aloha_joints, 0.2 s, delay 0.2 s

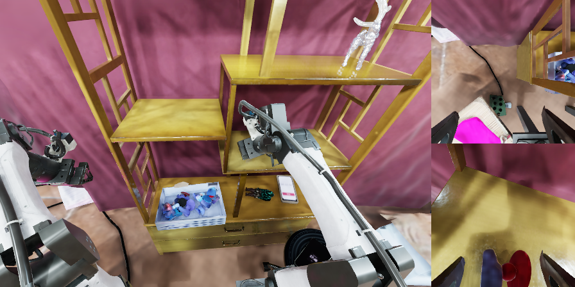R joints 7 78 91 -54 3 -13, 373 -182 338, 76 5 -65, 23 -95 20, 81. L joints 41 91 111 -90 19 38, 273 391 310, 46 -1 -89, 1 -100 1, 92. Camera -86 1 724, 77 -8 -63, -8 -100 3
[0.723, 1.589, 1.935, -1.563, 0.326, 0.660, 1.00, 0.121, 1.369, 1.590, -0.941, 0.058, -0.225, 0.89]

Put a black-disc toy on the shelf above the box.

[0.723, 1.362, 1.646, -1.524, 0.296, 0.888, 0.89, 0.095, 1.265, 1.669, -1.092, 0.021, -0.226, 0.90]
